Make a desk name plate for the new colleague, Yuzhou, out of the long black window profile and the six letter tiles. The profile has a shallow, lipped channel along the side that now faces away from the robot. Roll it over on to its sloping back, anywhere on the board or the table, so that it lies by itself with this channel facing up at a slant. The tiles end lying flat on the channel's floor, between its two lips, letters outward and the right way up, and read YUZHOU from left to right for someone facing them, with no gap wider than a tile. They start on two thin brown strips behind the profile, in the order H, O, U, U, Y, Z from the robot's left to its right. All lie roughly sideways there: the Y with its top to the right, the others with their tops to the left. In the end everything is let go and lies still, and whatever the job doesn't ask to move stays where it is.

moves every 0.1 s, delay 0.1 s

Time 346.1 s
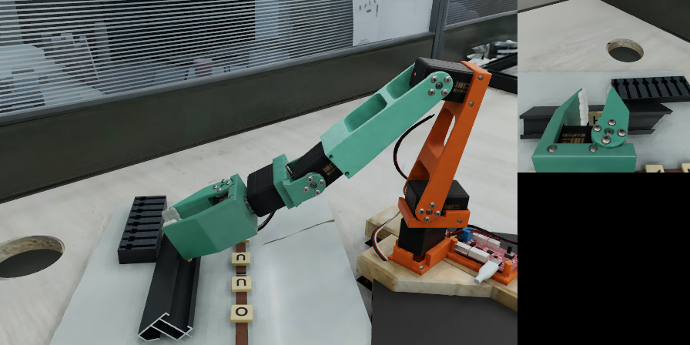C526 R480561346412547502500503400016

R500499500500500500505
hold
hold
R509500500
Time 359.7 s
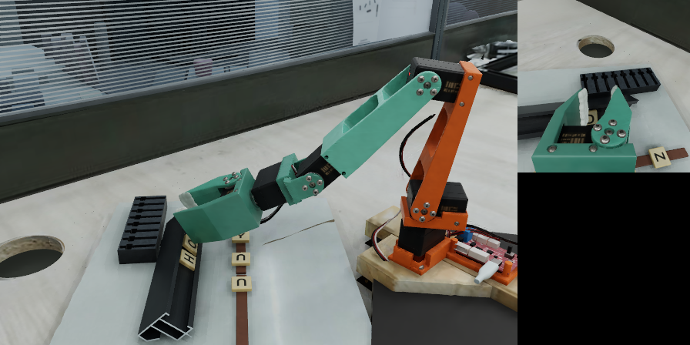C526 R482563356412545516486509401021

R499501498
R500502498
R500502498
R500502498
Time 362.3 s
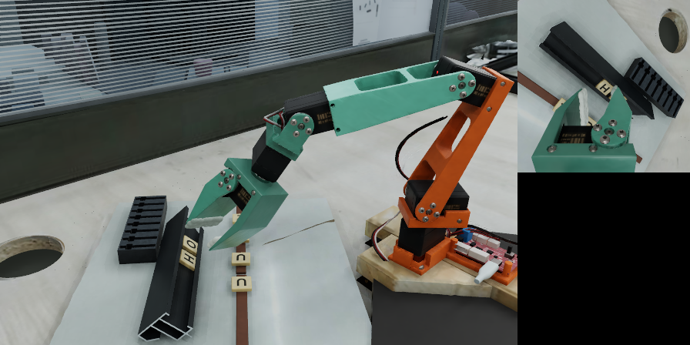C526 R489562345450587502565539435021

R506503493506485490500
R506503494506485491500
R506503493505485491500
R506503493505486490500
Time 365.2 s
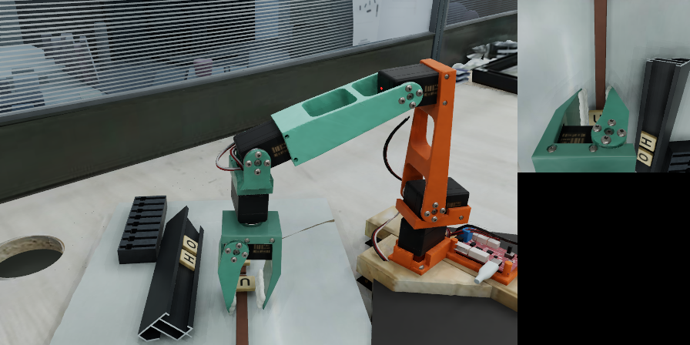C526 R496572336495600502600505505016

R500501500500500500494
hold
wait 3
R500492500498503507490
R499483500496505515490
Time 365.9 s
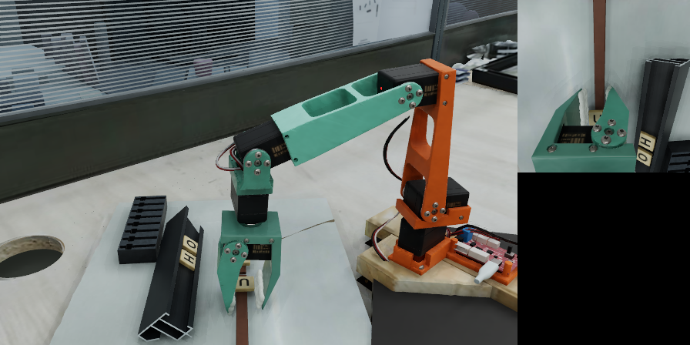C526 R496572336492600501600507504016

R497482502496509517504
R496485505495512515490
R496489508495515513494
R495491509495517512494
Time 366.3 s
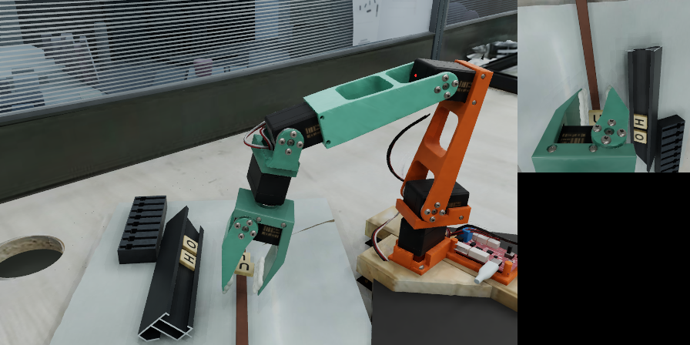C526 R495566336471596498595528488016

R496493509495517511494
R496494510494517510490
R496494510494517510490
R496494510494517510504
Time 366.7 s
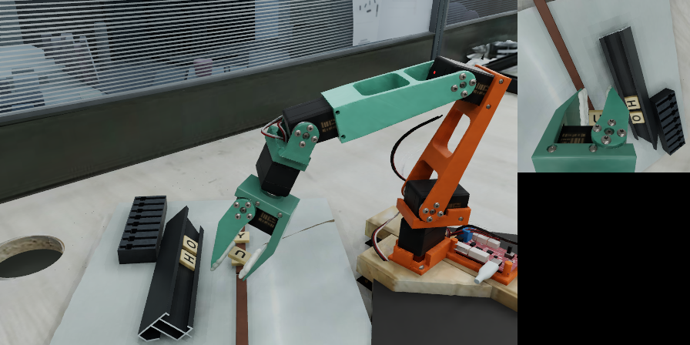C526 R493564340456590498583540461016

R496494510493517510500
R496494510493517510490
R495495510493516510490
R496495511493516510504
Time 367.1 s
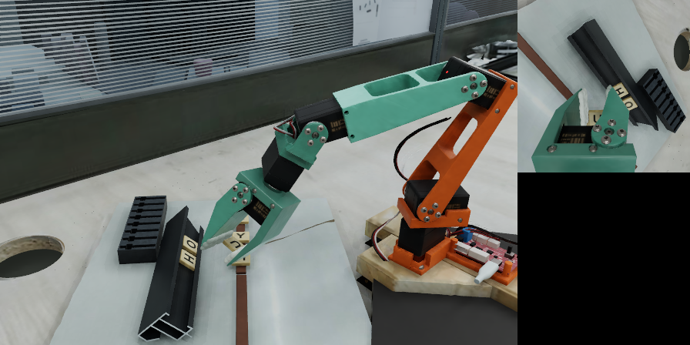C526 R491563343446584500568544442016

R496495511492517509500
R496494511492517510490
R496495511492516510490
R496495511492515511504
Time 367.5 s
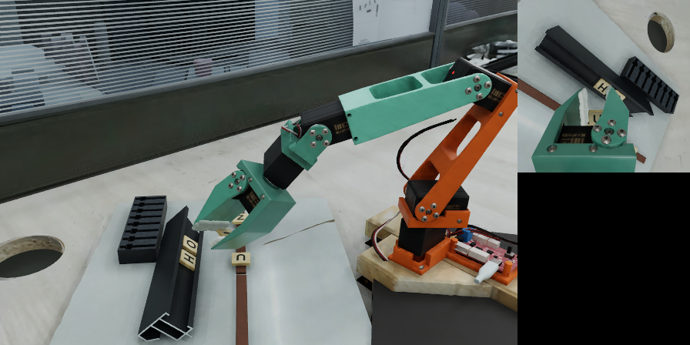C526 R489561347434575505544543421016

R497496511492515510500
R497497511491515510490
R496496511491515511490
R496497512491515510504
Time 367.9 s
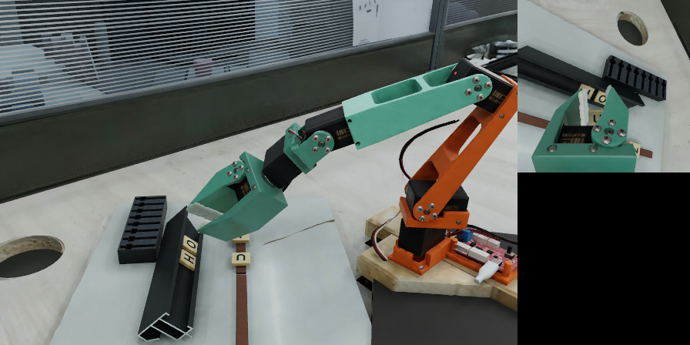C526 R487559350426566509523538410016

R496496512491514511500
R497498511491514510490
R496498511491513510490
R496499512490513511504
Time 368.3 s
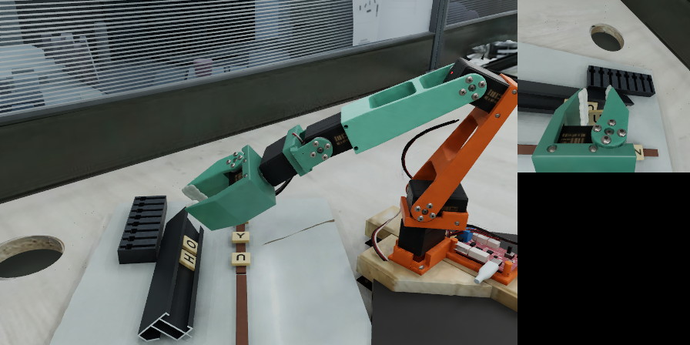C526 R485558354418555515500526404016

R494501511491511510500
R494502509494508507490
R495502507495506505490
R496502505497504503504
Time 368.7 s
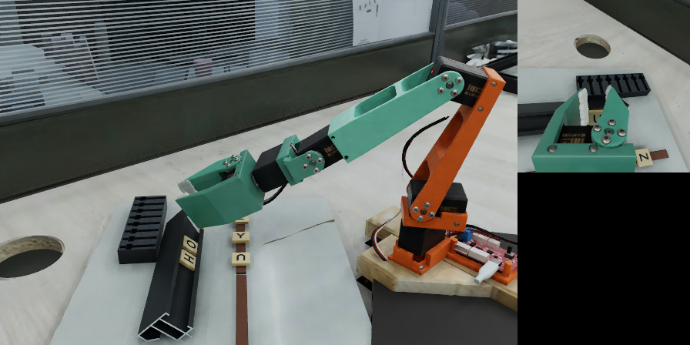C526 R482559357414548519487515402016

R496503505498503501500
R496504504498503501490
R496504504498502501490
R498502504499502501504
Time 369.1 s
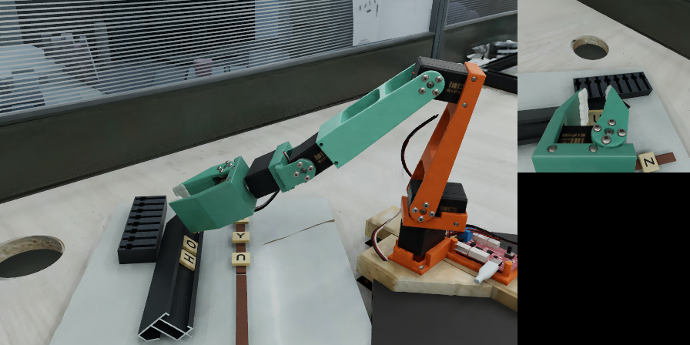C526 R481561358415548519485512402016

R499499503
R500498503500501501490
R500498503
R500498503500501501504
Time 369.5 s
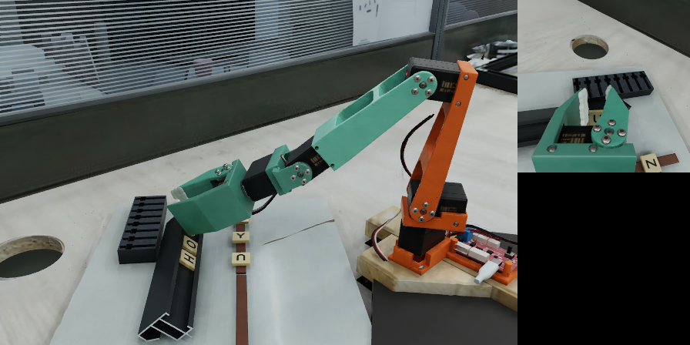C526 R480562358414548519485512402016

R500498503
R500498501500500501490
hold
R500499500500500500504
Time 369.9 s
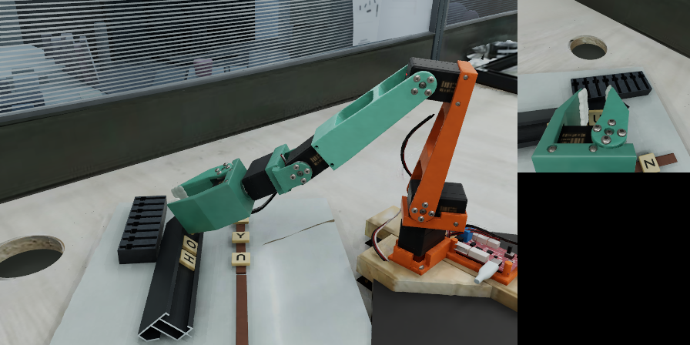C526 R480561358414548520484512402016

R500499500500500500514
R500499500500500500505
hold
hold
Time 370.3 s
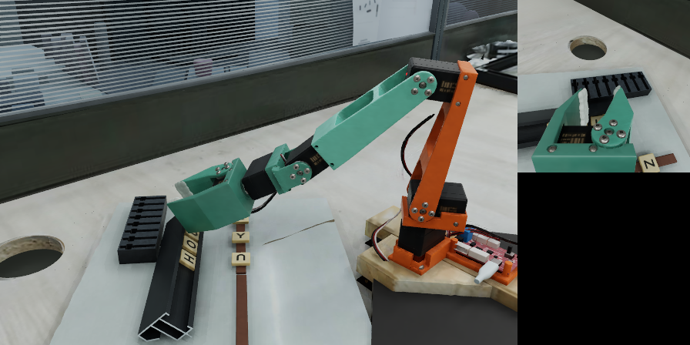C526 R480561358414547520484512402021

R507500501500501499500
R514500501500502498500
R513504504501503499500
R508505508503503501500
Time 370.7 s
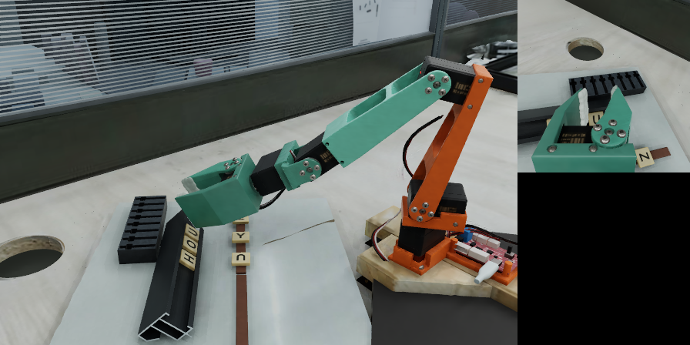C526 R484561360414546524479512403021

R505504506503502501500
R500505501
R495504498500498500500
R494504498
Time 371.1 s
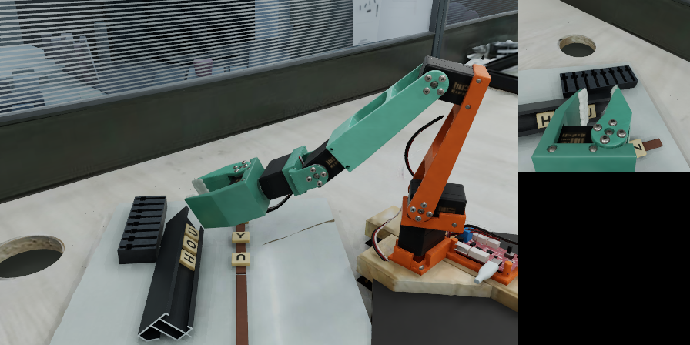C526 R484562361414545526478514403021

R494503498501498500500
R494504498
R494504498500498499500
R497503497
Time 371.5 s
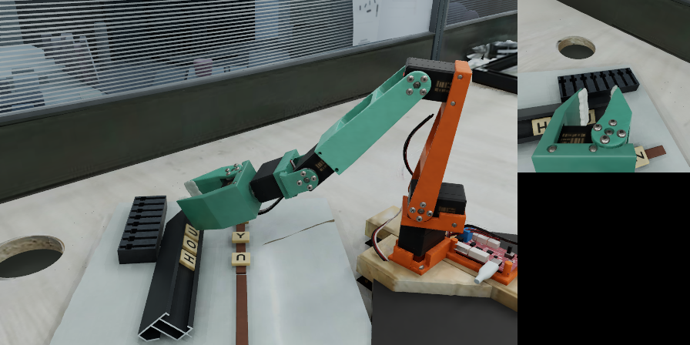C526 R482562362414544526478514403021

R499502497
R499501497
R499501497
R500502497
R500502497
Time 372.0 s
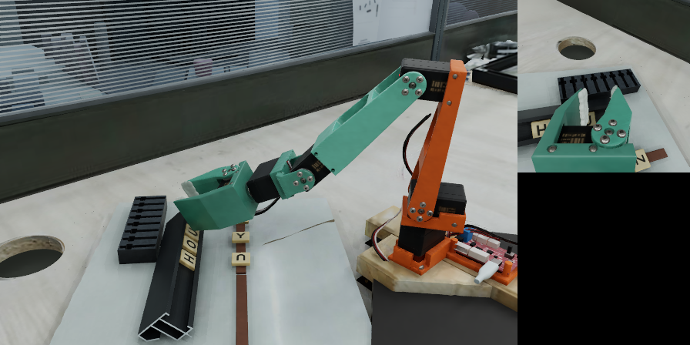C526 R481562361414544525479514403021

R500501498
hold
hold
hold
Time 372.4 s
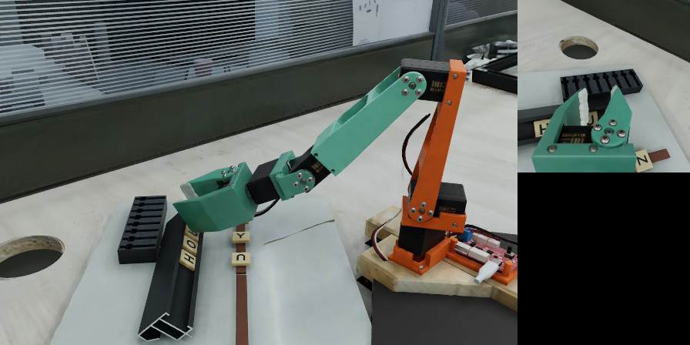C526 R481563361414544524479514403021

hold
R501490501504498493500
R503481502507496486500
R502481503510494489500
R503491502511493490500
R505497502511492488500
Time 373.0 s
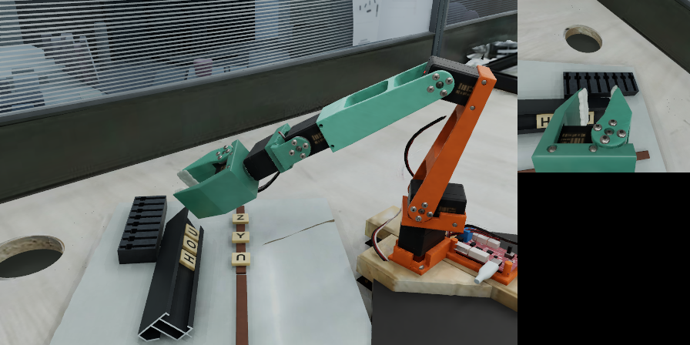C526 R483559360422558523495530405021

R505497503511492488500
R505499503510492488500
R505500503509492488500
R505501503509491488500
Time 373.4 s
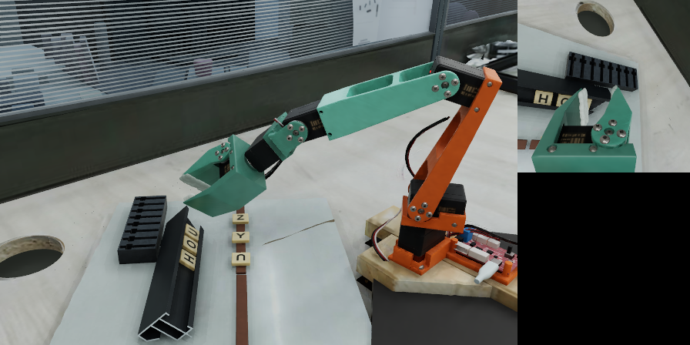C526 R485559360432570522519545413021

R505502503509491488500
R505502503508490488500
R505502503508490488500
R506503503507489487500
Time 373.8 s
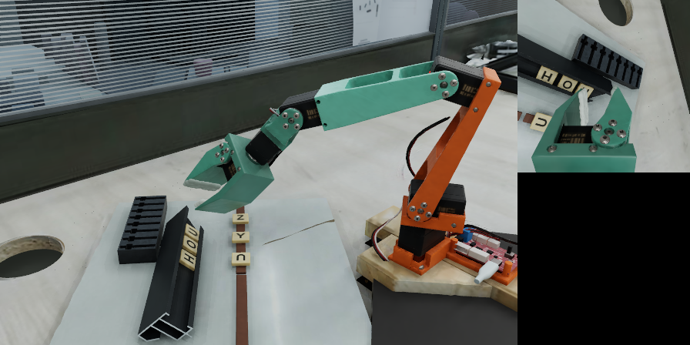C526 R486560361440577521538551423021

R506503503507489487500
R505502503506489488500
R506502503506488487500
R506503503505488487500
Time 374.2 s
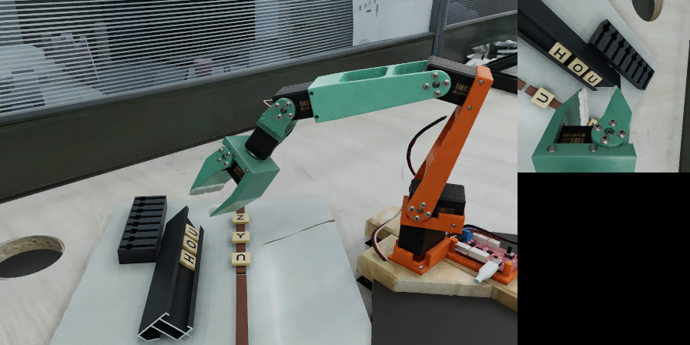C526 R489561361453586519565548441021

R506503503504488488500
R506503502504488488500
R506503502503487488500
R506503503503487488500
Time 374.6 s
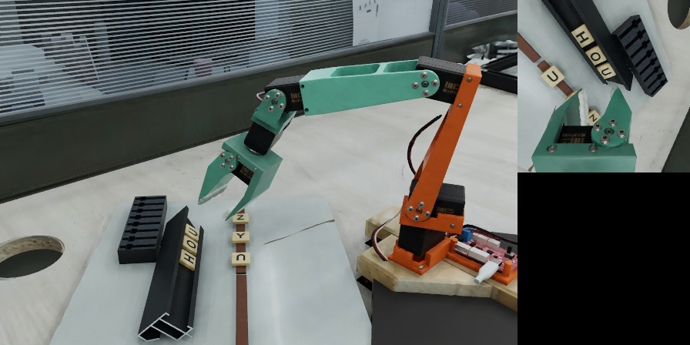C526 R490562361464592516581540458021

R506503503502487488500
R506504502501486488500
R506504502501486489500
R506505503500486489500
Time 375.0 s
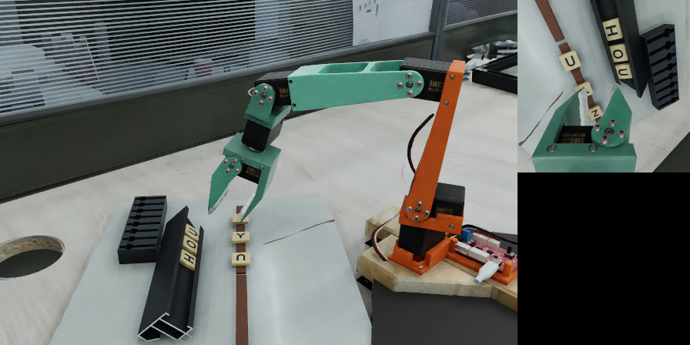C526 R493564361476596513594526480021

R506505503499486489500
R504503502499493493500
R504504502499493494500
R505505502498488492500
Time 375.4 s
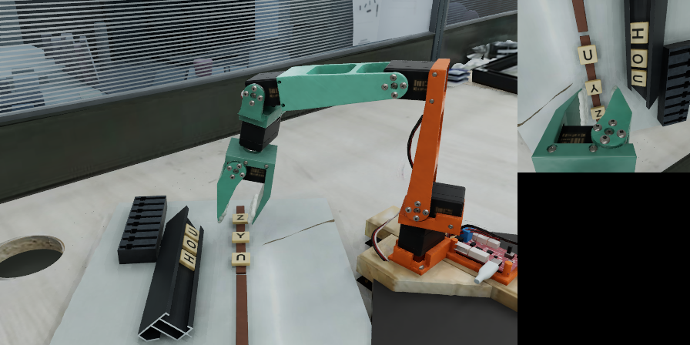C526 R494566361487599509599513500021

R505504502498492493500
R502501502
R501500502
R501500502
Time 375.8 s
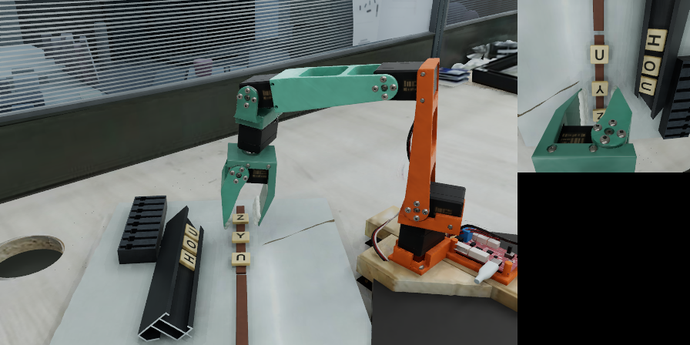C526 R495566361491599507599509505021

R502500501
R502500502
R501500501
hold
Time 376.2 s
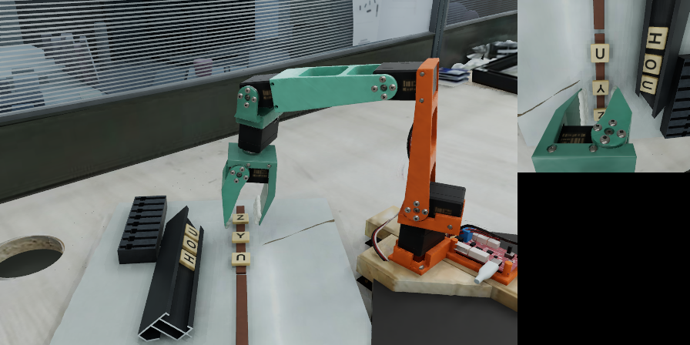C526 R495567362491599507600508504021

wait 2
R499504500500501499500
R498508500
R498508500499500499500
R497507500499500499500
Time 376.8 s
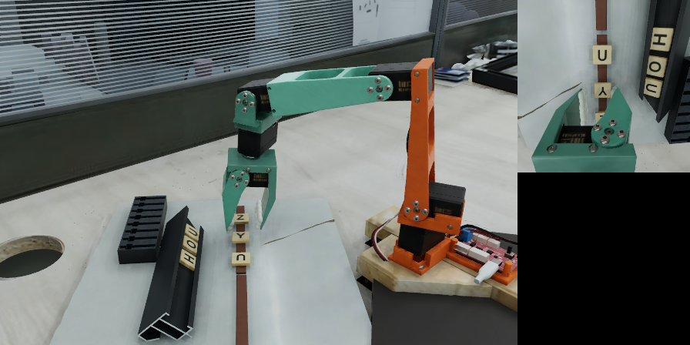C526 R496569362495600506600505504021

R497505500
R498505500500500500500
R498506500500500499500
R498506499
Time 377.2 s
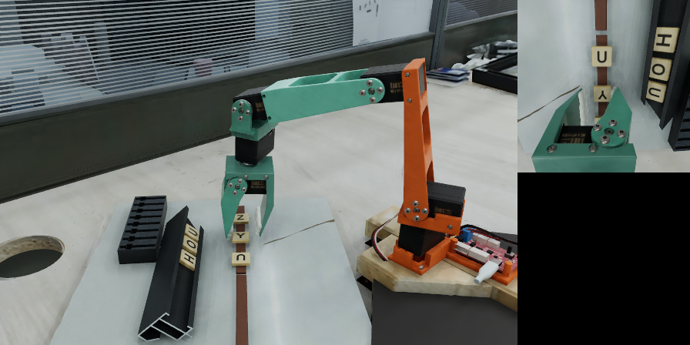C526 R495571362497600504600502504021

R498504499500500500488
R498501500500500500488
R498501500500500500493
R499501500500500500494
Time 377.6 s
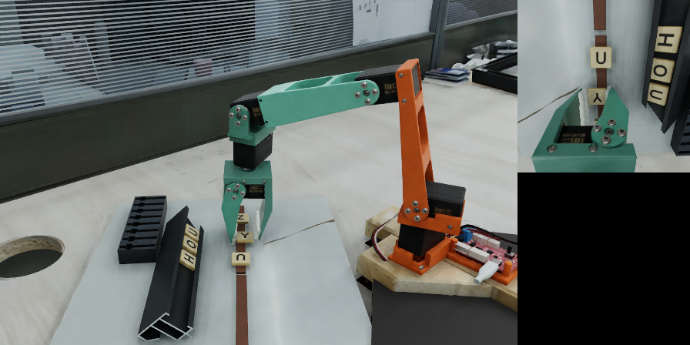C526 R495572362497600504600503503016

R499500500500500501494
R499501499500500501494
hold
hold
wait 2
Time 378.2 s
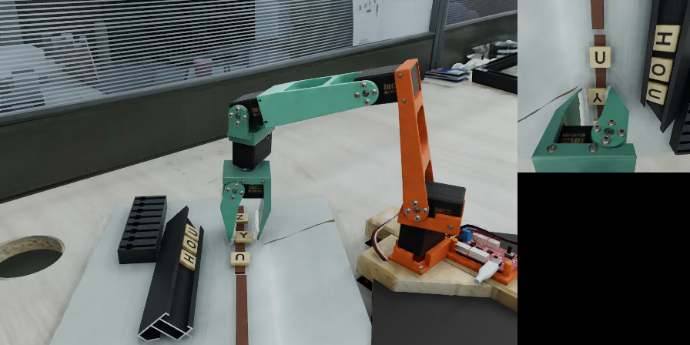C526 R495572362497600504600503503016

R499491500503497507490
R498482500507495514490
R498482497508491515504
R498486493508488514500
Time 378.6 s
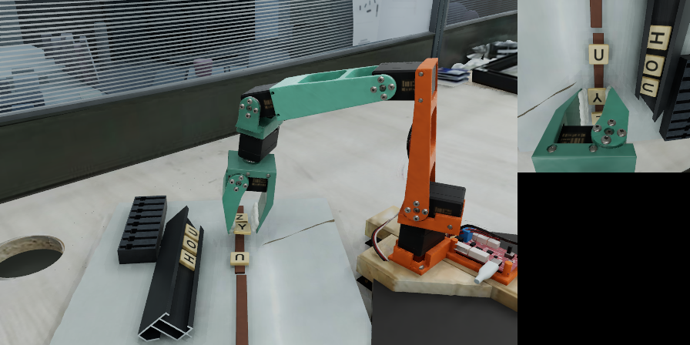C526 R494567362482598511598517509016

R498491490507485511500
R497493489507484510490
R497495488507484509490
R498495487507483509504
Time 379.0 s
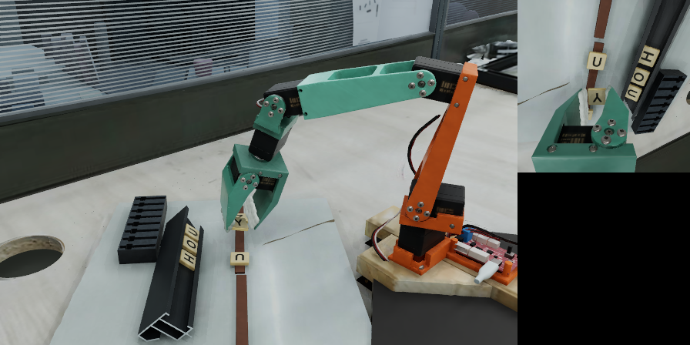C526 R493565357466593515590528532016

R498495487507483509500
R498496487507483509500
R497496487507483509490
R498496487507483508490
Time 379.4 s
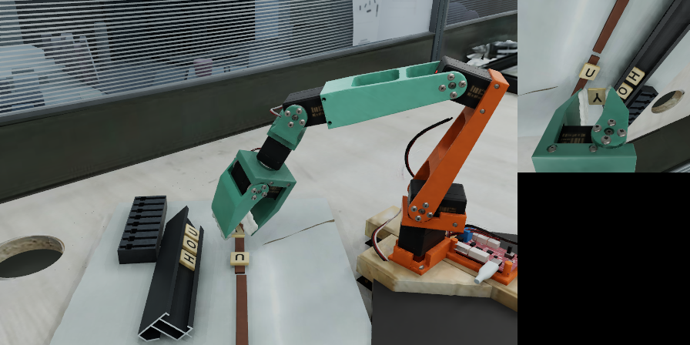C526 R492563352451586514576534556016

R498497487507483508504
R498497486507483509500
R498497486507483509500
R498497486507483509490
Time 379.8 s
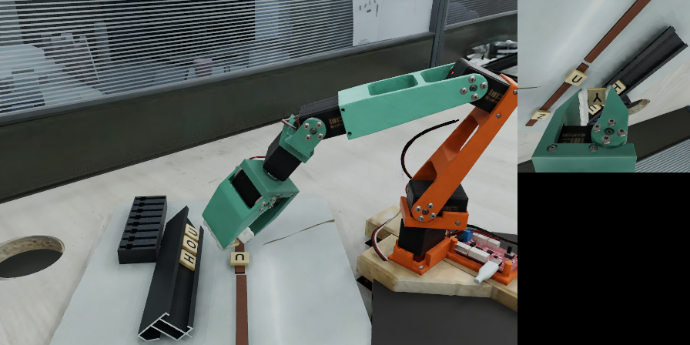C526 R491562346438578509555535575016

R498497486507484509490
R498497486507484509504
R498497486508484510500
R498497486507484510500
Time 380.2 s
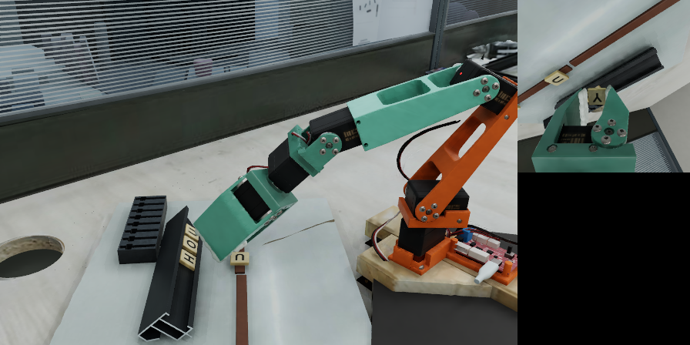C526 R489561341427569500531533589015

R498498485507484510500
R498499485508484510500
R498500485508485509500
R498500485507486510500
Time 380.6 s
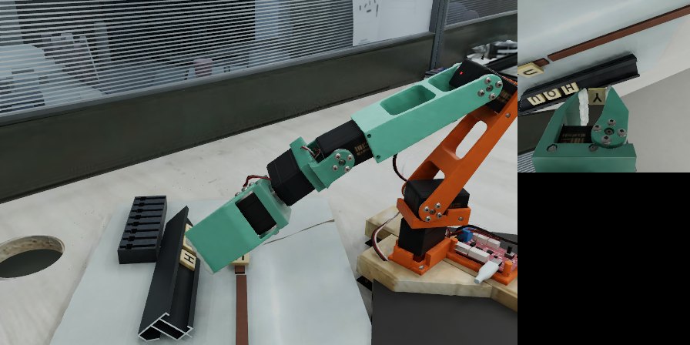C526 R488560334418556490505526597016

R498501485507486510500
R498501485508486510500
R499501491505492506500
R498503494504495504500
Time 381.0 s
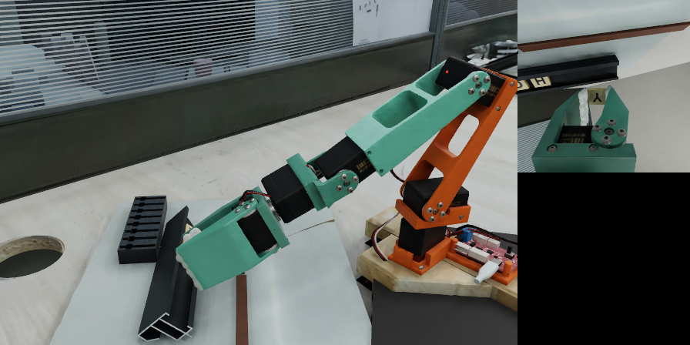C526 R487559329413546480486517598016

R495503493504494506500
R495503493504495505500
R497502496503497502500
R497503498
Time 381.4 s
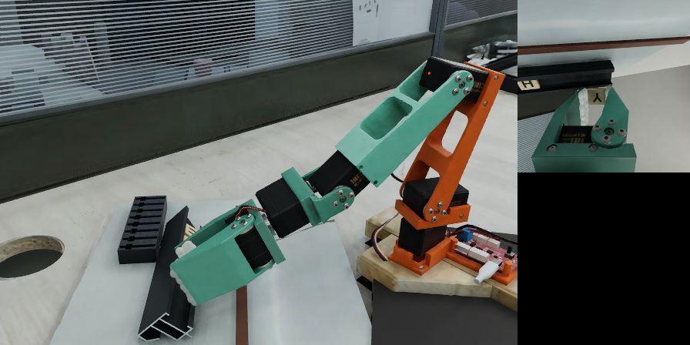C526 R485561326413542476479512597016

R496504498502499501500
R496506498
R495505499502499501500
R497503499
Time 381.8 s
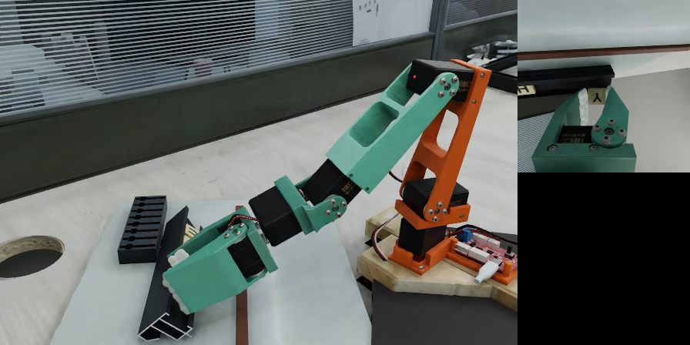C526 R484563326413542476478510597016

hold
hold
hold
R500498500501500501514
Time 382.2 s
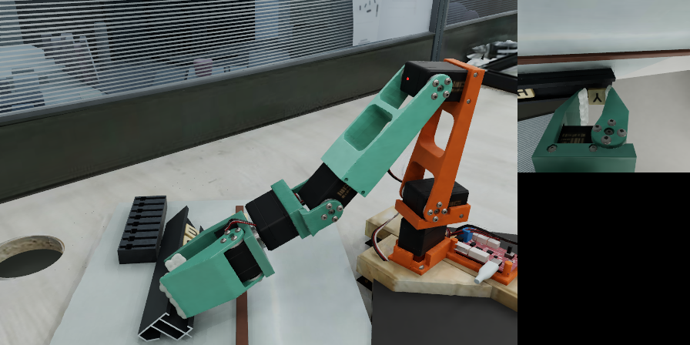C526 R484563326413542476478509597017

R500498500501500501506
hold
hold
R505495501500500499500
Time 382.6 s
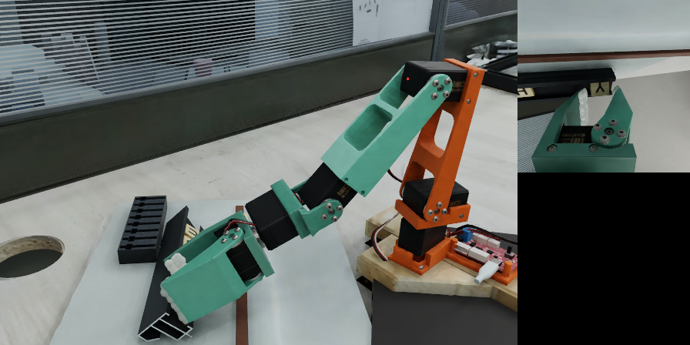C526 R484563326413542476478509597022

R509491501
R508496495500497497500
R506503491499496495500
R504504493499497495500
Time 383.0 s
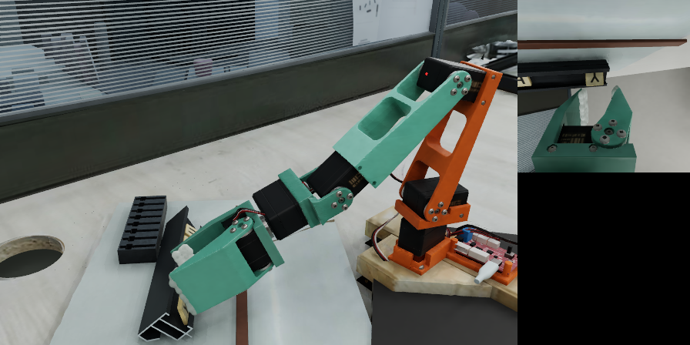C526 R486561324414543472474509596021

R498502498499500498500
R494502500
R494503501499502500500
R494502502
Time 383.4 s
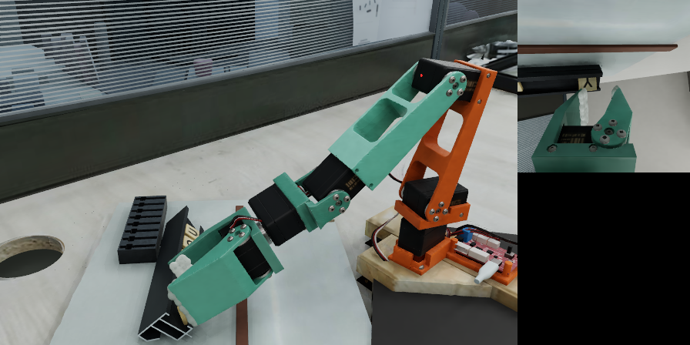C526 R485562323415545472473510596021

R494503502
R494503501499502499500
R497502502
R499501502
